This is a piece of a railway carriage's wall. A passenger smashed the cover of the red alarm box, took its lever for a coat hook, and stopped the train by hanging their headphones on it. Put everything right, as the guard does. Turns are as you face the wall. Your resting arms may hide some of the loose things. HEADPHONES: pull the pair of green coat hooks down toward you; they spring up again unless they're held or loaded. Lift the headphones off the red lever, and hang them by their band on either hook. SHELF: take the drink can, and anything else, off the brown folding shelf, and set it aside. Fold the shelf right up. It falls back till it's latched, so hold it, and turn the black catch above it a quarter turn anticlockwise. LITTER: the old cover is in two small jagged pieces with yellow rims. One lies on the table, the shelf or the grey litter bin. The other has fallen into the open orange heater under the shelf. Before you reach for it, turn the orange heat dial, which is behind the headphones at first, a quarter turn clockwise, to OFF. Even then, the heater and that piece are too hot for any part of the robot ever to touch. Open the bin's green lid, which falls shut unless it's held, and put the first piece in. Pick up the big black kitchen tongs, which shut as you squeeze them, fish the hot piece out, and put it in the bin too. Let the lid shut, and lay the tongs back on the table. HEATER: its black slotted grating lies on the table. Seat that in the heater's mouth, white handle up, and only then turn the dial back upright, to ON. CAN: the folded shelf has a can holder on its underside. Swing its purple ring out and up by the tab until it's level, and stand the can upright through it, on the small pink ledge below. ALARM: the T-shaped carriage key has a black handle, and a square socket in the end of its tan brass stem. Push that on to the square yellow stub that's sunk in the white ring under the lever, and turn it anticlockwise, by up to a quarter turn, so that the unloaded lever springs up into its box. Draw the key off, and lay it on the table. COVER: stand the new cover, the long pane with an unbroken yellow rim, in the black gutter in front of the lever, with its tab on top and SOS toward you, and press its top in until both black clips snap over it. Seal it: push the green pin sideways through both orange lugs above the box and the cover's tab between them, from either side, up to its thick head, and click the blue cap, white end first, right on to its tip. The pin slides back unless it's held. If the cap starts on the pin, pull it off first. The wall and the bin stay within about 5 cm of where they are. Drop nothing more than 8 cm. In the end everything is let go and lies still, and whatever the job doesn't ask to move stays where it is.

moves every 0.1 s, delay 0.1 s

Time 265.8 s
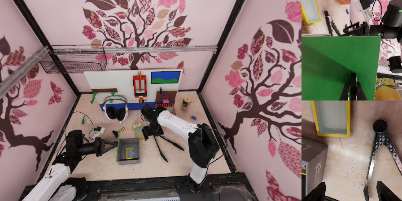C549 R502683336488599498591512540078 L453663316594522527522402502008

R538516515503478487506
R523511505501484492500
R514507500500490495500
R508505498499494497500
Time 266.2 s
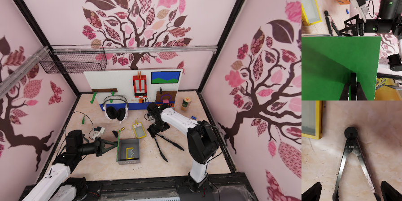C549 R511686343498600501584501555087 L453663316594522527522402502008

R506505497499496497500
R505505496499497498500
R505505496499498498500
R505504497
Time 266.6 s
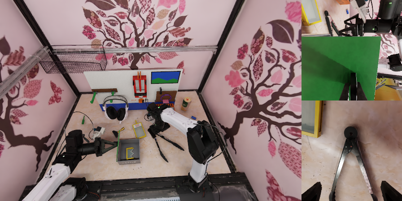C549 R512687343499600502581500559087 L453663316594522527522402502008

R503502498
hold
hold
hold
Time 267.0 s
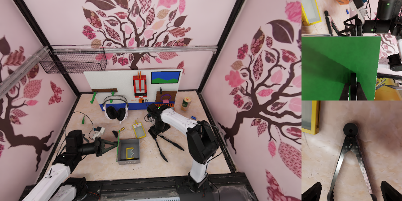C549 R513688342500600501580499560087 L453663316594522527522402502008

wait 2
R495501509501501501500
R489503519503501502500
R487514522504501503500
R487520522505501503500
R489520517505501503500
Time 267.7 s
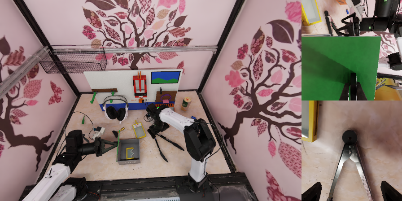C549 R511691345500600502580499560087 L453663315594522527522402502008

R494520509503501502500
R497520504
R499518501500501500500
R499515501
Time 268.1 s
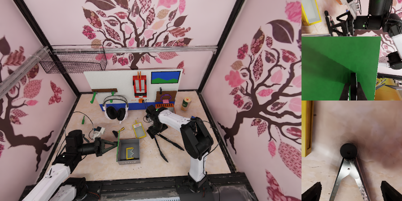C549 R510697347499600504580499560087 L453663315594522527522402502008

R498510502
R499508500499501500500
R500508499
R502509496497501499500
